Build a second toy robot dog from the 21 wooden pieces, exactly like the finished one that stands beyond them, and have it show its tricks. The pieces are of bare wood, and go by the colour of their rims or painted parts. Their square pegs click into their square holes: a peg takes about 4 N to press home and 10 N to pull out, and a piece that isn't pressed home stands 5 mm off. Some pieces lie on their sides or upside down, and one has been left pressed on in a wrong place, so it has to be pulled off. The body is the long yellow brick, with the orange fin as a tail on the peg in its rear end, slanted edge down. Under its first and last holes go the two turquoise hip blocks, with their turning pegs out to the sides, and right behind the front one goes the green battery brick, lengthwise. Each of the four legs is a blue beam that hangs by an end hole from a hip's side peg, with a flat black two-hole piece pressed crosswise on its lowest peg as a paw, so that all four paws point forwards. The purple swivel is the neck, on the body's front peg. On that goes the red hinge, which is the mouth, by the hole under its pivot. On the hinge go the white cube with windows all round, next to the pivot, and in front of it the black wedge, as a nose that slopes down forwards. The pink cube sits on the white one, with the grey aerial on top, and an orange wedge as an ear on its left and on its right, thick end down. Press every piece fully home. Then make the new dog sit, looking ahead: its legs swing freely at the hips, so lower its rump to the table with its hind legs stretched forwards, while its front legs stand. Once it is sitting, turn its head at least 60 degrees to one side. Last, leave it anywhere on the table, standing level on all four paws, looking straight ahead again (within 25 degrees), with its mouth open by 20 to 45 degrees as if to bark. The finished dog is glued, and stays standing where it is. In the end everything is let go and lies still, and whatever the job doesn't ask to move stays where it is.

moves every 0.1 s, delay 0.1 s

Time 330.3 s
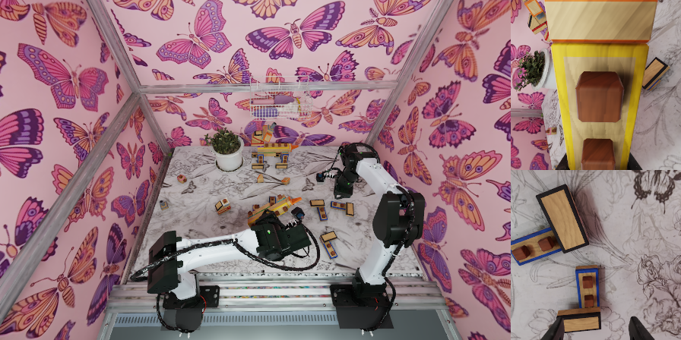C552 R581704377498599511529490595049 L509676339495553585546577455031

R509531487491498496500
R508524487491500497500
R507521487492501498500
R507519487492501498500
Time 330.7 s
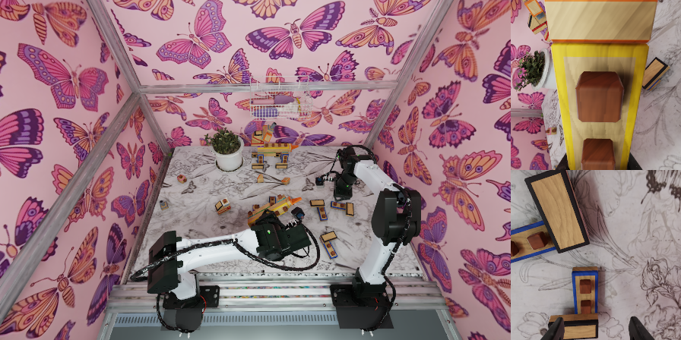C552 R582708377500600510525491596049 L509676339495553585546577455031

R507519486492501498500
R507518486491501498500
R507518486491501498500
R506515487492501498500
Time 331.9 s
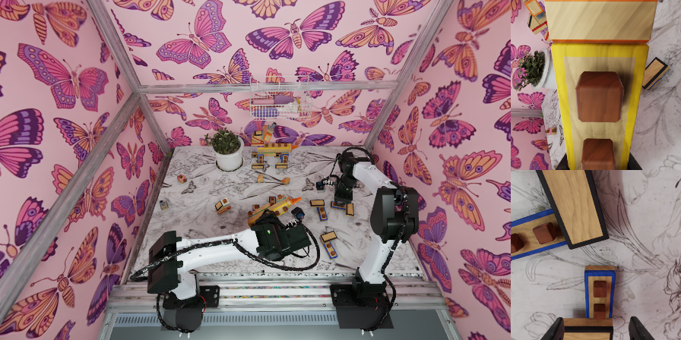C552 R584714373502600502526498597049 L509676339495553585546577455031

hold
R500506506503500500500
R500513509504500500500
R500523509504501500500
R500531507503501500500
R500529505
R500524505502501500500
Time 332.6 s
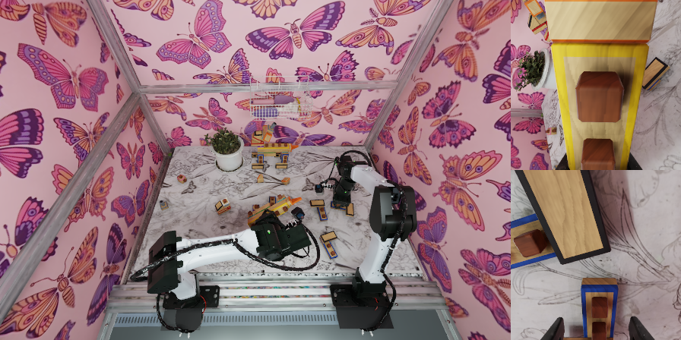C552 R584719373502600502526498597049 L509676339495553585546577455031

R500515505
R500510504502501500500
R500506502
R500504503
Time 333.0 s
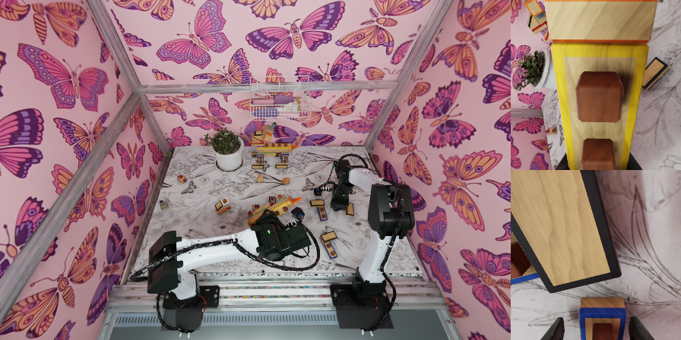C552 R584725373502600501526498597049 L509676339495553585546577455031

R500503503
R500503502
R500503502
R500502502
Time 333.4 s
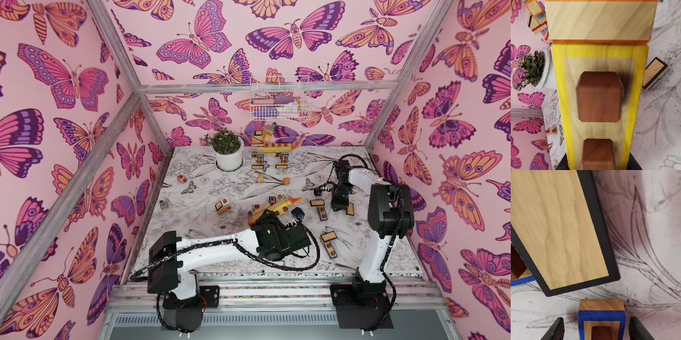C552 R584726373502600501526498597049 L508676339495553585546577455031

R500502502
hold
hold
hold
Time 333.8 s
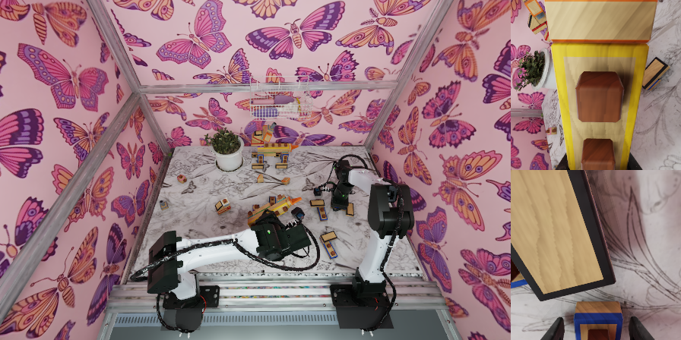C552 R584726374502600503526497597049 L508676339495553585546577455031

hold
hold
R501500499500500500460
R500500499500500500460
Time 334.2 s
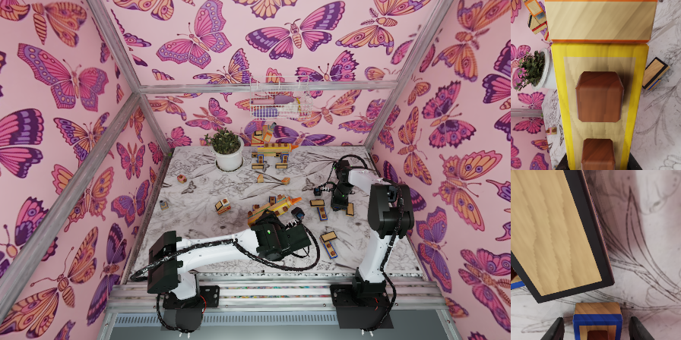C552 R584726374502600503526497596040 L508676339495553585546577455031

R500500499500500500469
R500500499500500500470
R501500499500500500470
R500500499
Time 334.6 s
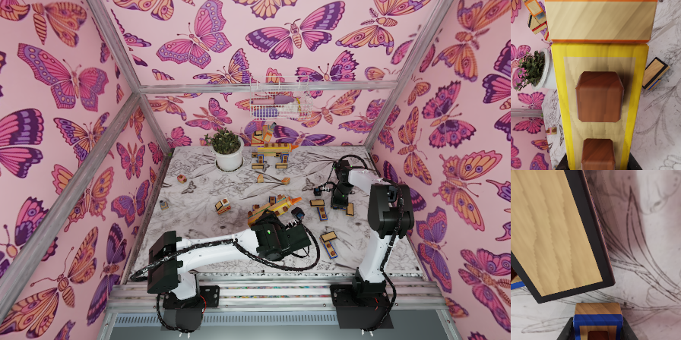C552 R584726374502600503526497596031 L508676339495553585546577455031

R500490495498500501490 L500502496492499497490
R499481490496500501490 L500505492485499494490
R493465483496501503490 L503501488476497487490
R486449479496501506490 L506495486471496481490
R474430476501501509490 L509488484465494475490
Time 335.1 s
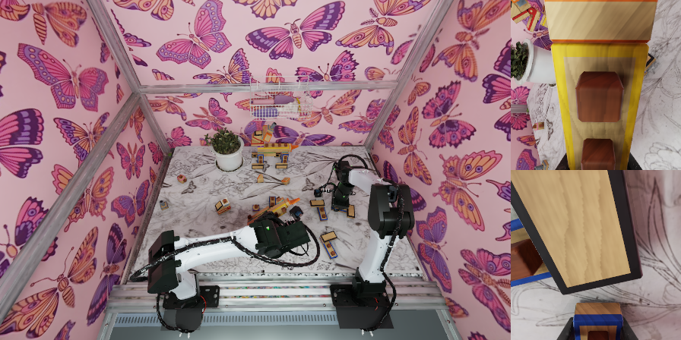C552 R584725370502600497527502596031 L508677337497565576551567446031

R465418473504502513490 L511486480460494472490
R457416465504501515490 L512482479458494469490
R455419461503501516490 L515479477457495468490
R455424458502502516490 L516478476457495467490
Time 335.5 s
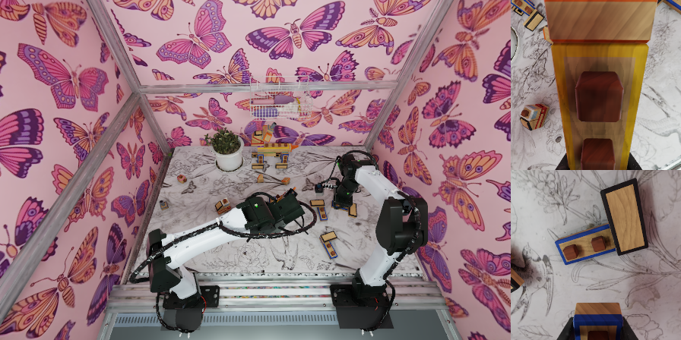C552 R576704363493600501528501596031 L510672336512586550571528435031

R455427457502502516490 L519474476457496466490
R454428456502502517490 L521473477457497466490
R453429455503503517490 L523471478458497465490
R452431455503504518490 L524470481459498465490
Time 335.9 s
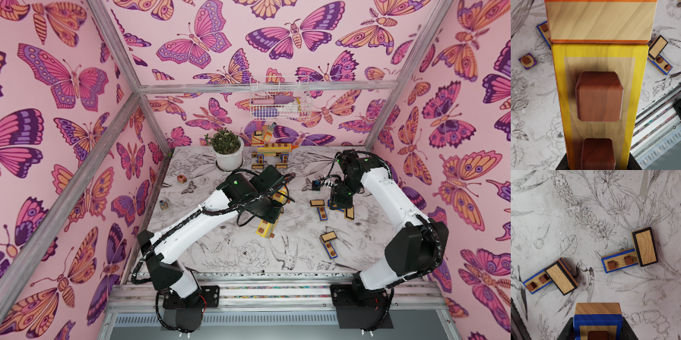C552 R564684351481598505528501596031 L510664333537591519579480442031

R452432454503504518490 L524470483459498465490
R452434454504505519490 L522472487464499468490
R451436455505506519490 L520473490468499470490
R450439454506506520490 L518478492476500475490
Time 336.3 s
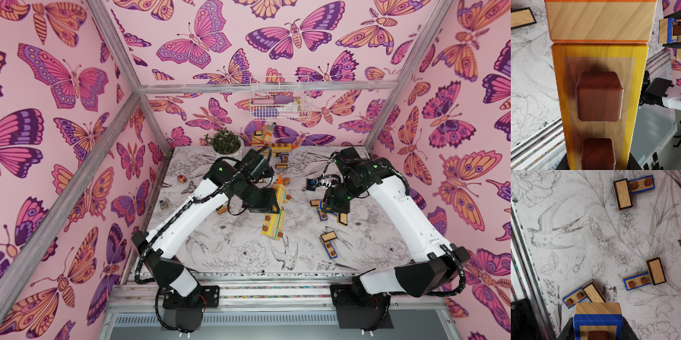C552 R550666339467594510529500596031 L512659332560580495573442464031

R450441456506506522490 L516484494481501480490
R452446459507505522490 L513487495487502485490
R453449463507505522490 L511487497492503487490
R458456470508504520490 L510489497495504489490
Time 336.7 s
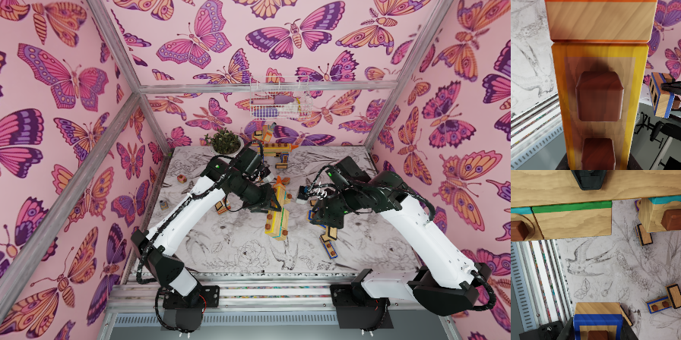C552 R535652322453588513528501596031 L513657331570570485567429479031

R463460477508503519490 L510491497497504490490
R471472488508503516490 L510490497498504491490
R475482495507502513490 L509490497498504491490
R483491500505501509490 L509488497499504491490
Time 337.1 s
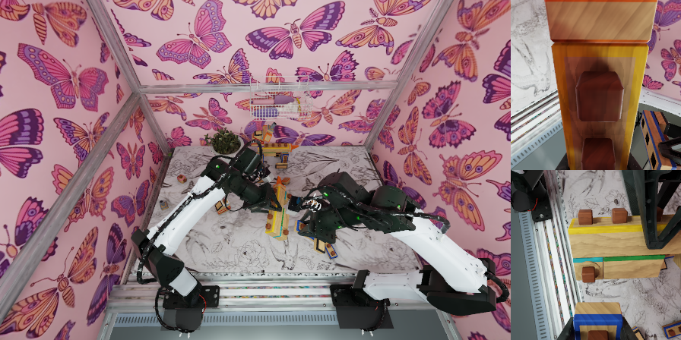C552 R525647312444582515526501596031 L513658332571569484566428480031

R488494501504500507490 L509488497499504491490
R491489502504500507490 L507490497499504492490
R493486502505500508490 L505492497499503494490
R493483501505500508490 L503495497499503496490
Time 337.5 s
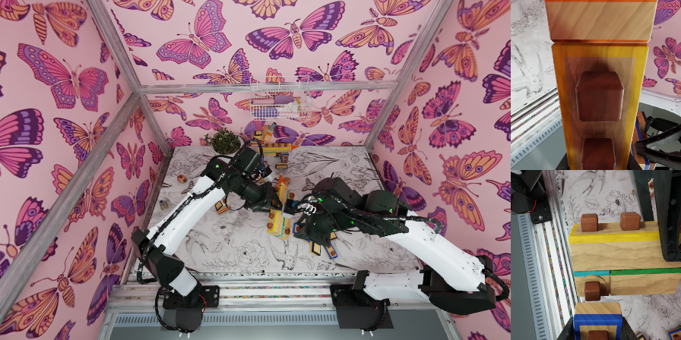C552 R523650312445582515527501596031 L515656331574565482562424480031

R494483501505500508490 L502497498
R494483500504499508490
R495483501504499508490
R496484500504499507490
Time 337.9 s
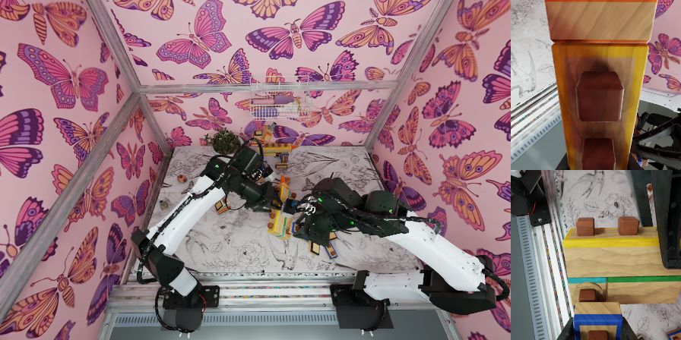C552 R522649312443581516528500596031 L516654331576563480559422479031

R497487500503499505490
R497491499502499503490
R498494500
R498496500
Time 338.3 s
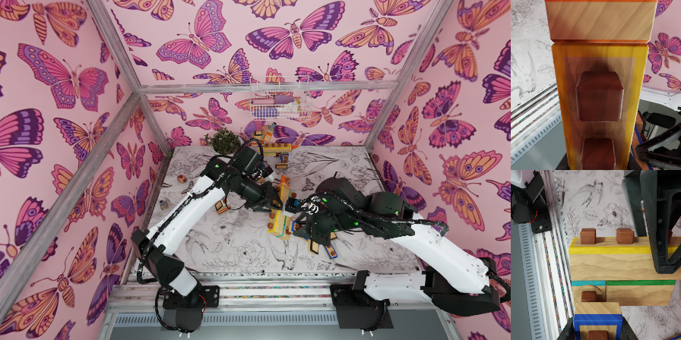C552 R522646312440578518527499596031 L516654331576562480559422479031

R499498501
hold
hold
hold
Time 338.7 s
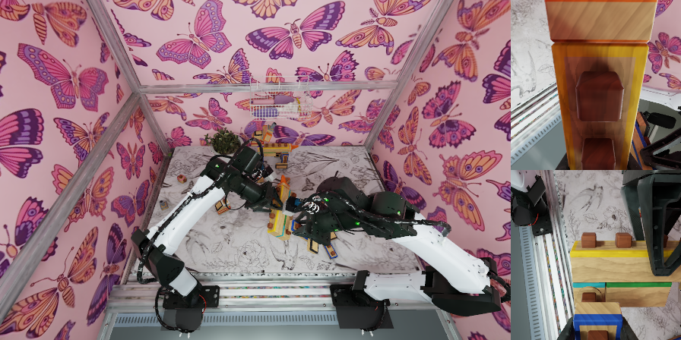C552 R522645312439577518527499596031 L516654331575563480559422479031

hold
hold
hold
hold
hold
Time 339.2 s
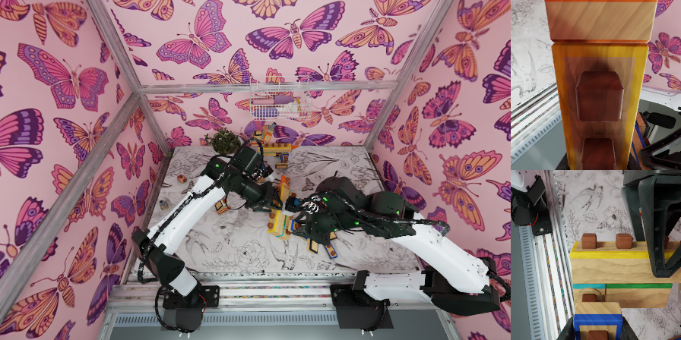C552 R521645312439577518527499596031 L516654331575563480559422479031

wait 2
R500504497499501500490
R498507494498502501490
R498508494498502501490
R499509495498503500490
R500506498499503500490
R501504499
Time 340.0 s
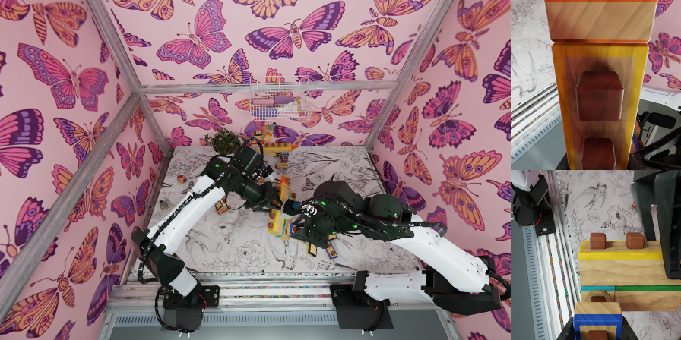C552 R520647311439577517527500596031 L516654331575563480559422479031

R502504500
R502504500
R502504500
R502504500
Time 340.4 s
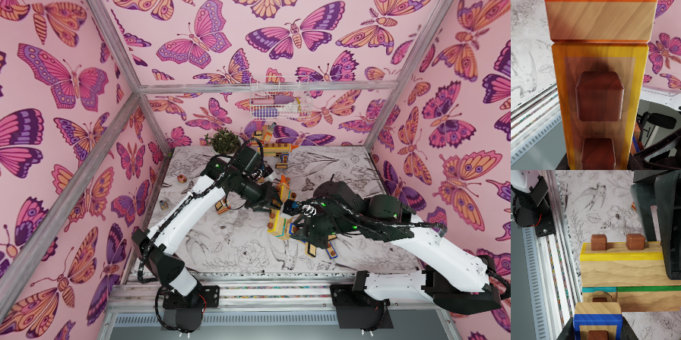C552 R520647310439577517528501596031 L516655331575563480559422479031

R502503500
R501502500
hold
hold
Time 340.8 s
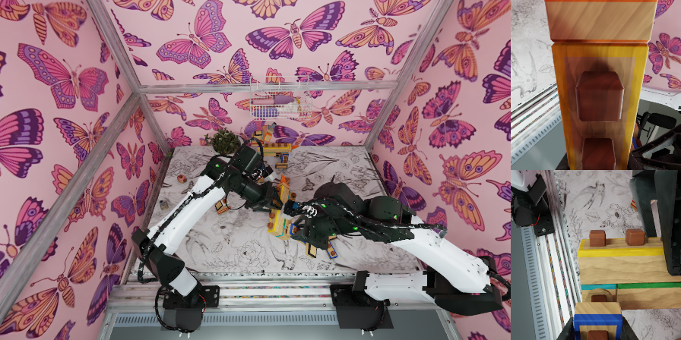C552 R521647310439577518529501596031 L516655331575563480559422479031

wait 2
R498503500499500499490
R496505501498499498490
R495507501498499498490
R493509502498499497490
R494507502498499498490
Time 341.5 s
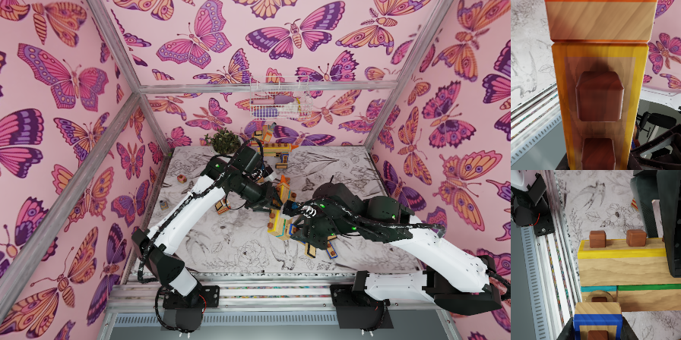C552 R520648311439578517529501596031 L516655331575563480559422479031

R495506501
R497504500
R497504500
R497504500
R497504500
R497504500
R497503500
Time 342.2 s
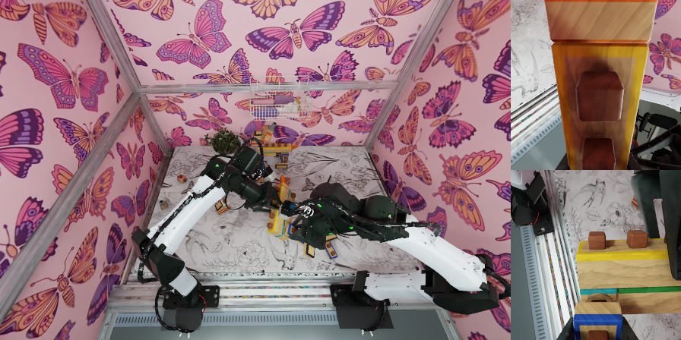C552 R519649311440578517529501596031 L515655331575564481560423479031

R498503500 L502498499
R498502500 L502498499
L502497499
L502497499
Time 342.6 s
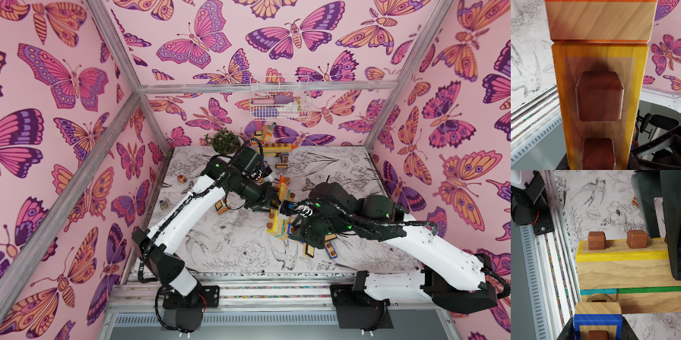C552 R519649311441579516529502596031 L515655331574564481561424479031

L502497499
L502497499
R504496499501500501490 L502497499
R508492498502501503490 L502497499
R508492498502501502490 L502497499
R507492498502501502490 L502498499
R506494499
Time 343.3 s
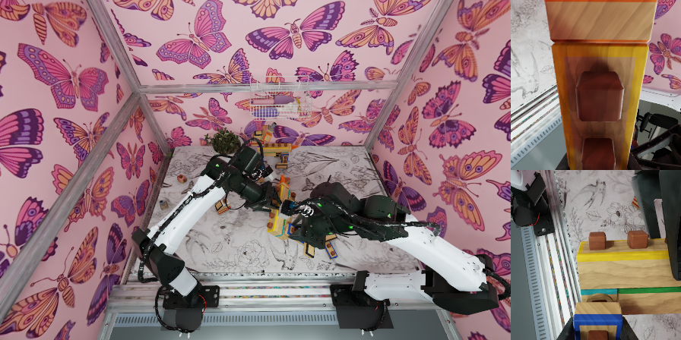C552 R520649311440578517529502596031 L516655331575563481560423478031

R506495499
R506495499
R506495499
R505496499
R505497500
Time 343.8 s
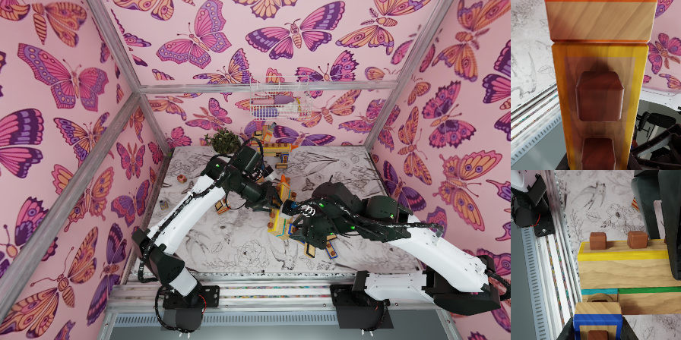C552 R520648311439577517529502596031 L516654331576562480559422479031

R504498500 L498502500
R503499500 L498503500
R503499501 L497503500
R503499501 L497503500
R503499501 L497503500
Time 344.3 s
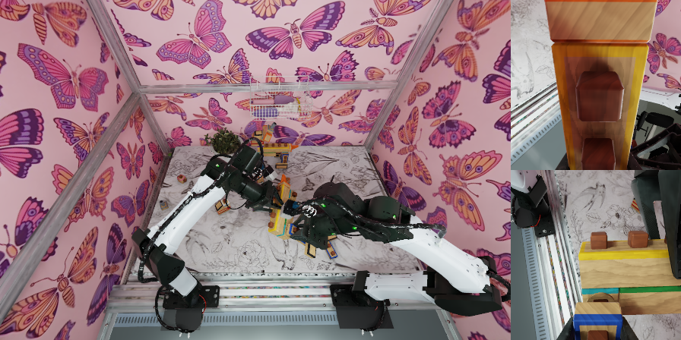C552 R521648311439577517529502596031 L516654331576562480558421479031

R501498501 L498503499
R500497501 L498503499
R500497501 L498503500
R499496501 L497503500
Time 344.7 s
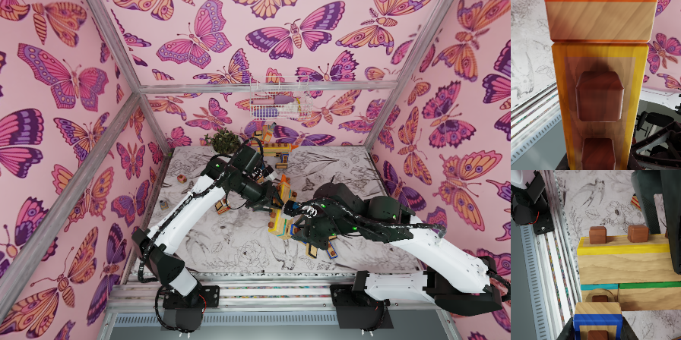C552 R521648311440578517529501596031 L516654331576562480558421479031

R499497501 L497503500
R499497501 L498503500
R499498500 L498503500
L498502499
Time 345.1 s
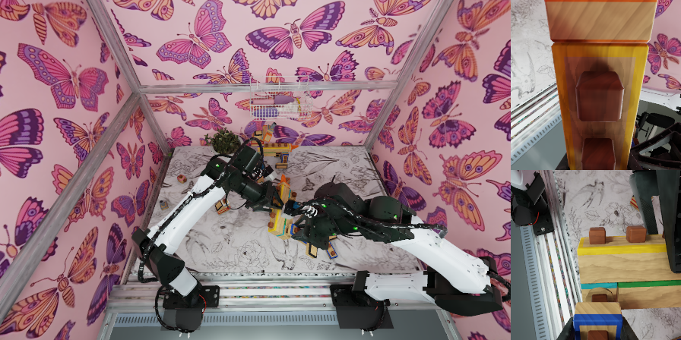C552 R521648311440578518530501596031 L516654331576562480559422479031

hold
hold
hold
hold
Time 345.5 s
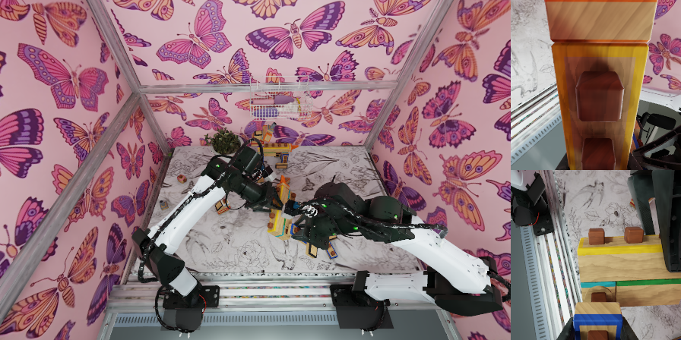C552 R521648311439578518530501596031 L516655331575563480560423479031

hold
hold
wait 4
R497501500
R496502499499499500490
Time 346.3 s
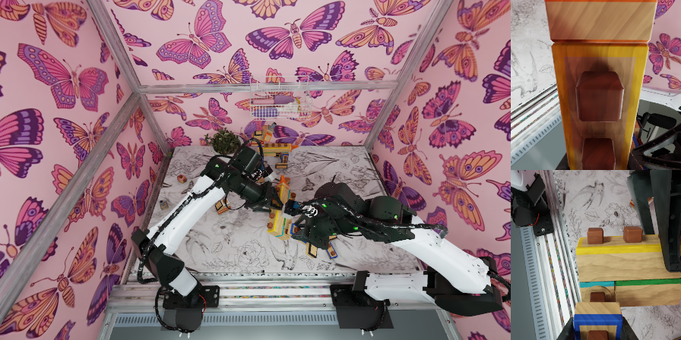C552 R521647311439577518530501596031 L515655331575563480560422479031

R496503499
R497503500
R498504500
R498504500
R498504499
R498504499
R498504499
R498504499
R498504499
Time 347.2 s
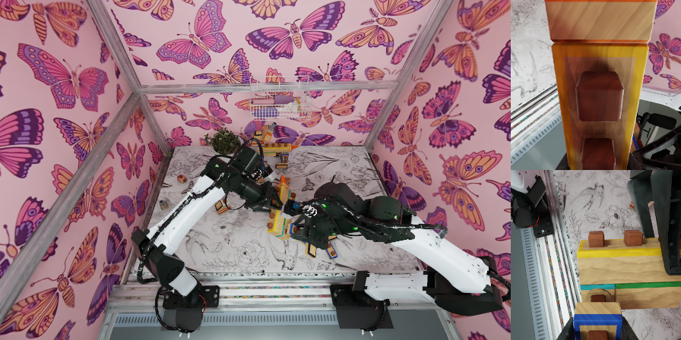C552 R521647311439577518529501596031 L515655331575563480560422479031

R499503499
R499502499
hold
hold
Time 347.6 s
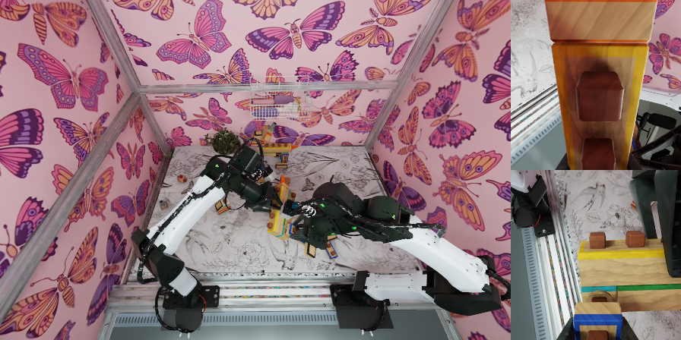C552 R520648311439577517529501596031 L515655331575563480560422479031

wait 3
R502502501
R502502503500501499490
R502502503
R502502503
R502502502
R502501502
R502501502
R502502503
R502501502
R502502501
R502501500
R501501500
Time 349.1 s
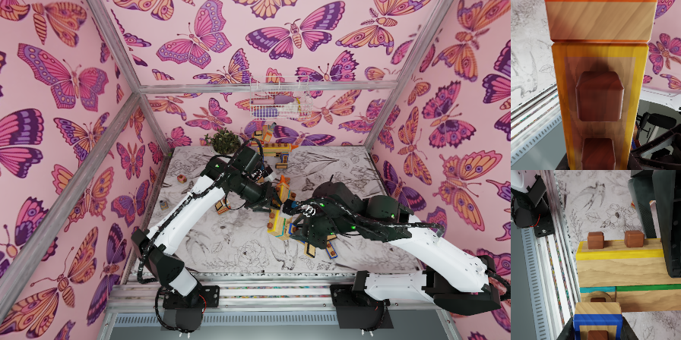C552 R520648311439577517529502596031 L515655331575563480560422479031

R501501500
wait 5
R499503500500499499490
R497505499500499498490
R495506500
R495507501499499497490
R496504500
R497502499
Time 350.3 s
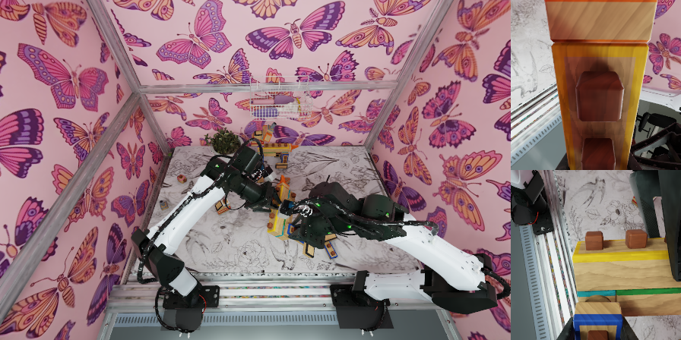C552 R519650312441579516529502596031 L515655331575563480560423479031

hold
L501498500
L501498500
L501498500
L501498500
L501498500
